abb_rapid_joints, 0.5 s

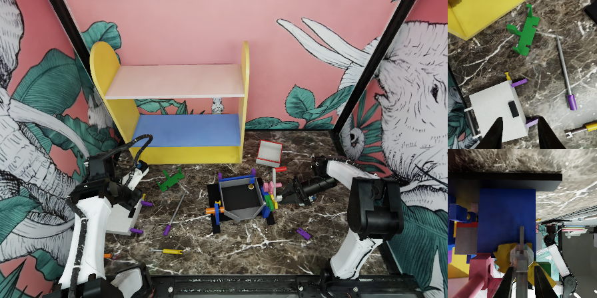R joints -3 104 68 -72 -57 67, 273 -178 122, -14 84 -52, -99 -16 0, 20. L joints 17 65 59 -58 11 45, 264 345 185, 48 -7 -88, -46 -87 -18, 36. Camera -112 36 878, 64 0 -77, -1 -100 0
T_ROB_R: MoveAbsJ [-3.2,104.2,67.8,-71.9,-57.2,66.9], vmax, fine, tool0;
T_ROB_R: g_MoveTo 20.4;
T_ROB_L: MoveAbsJ [16.6,64.6,59.4,-58.1,11.3,44.6], vmax, fine, tool0;
T_ROB_L: g_MoveTo 35.8;

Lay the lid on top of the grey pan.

T_ROB_R: MoveAbsJ [-9.2,102.4,72.9,-81.2,-52.2,51.9], vmax, fine, tool0;
T_ROB_R: g_MoveTo 20.1;
T_ROB_L: MoveAbsJ [13.7,77.0,64.3,-59.9,6.5,69.6], vmax, fine, tool0;
T_ROB_L: g_MoveTo 36.1;
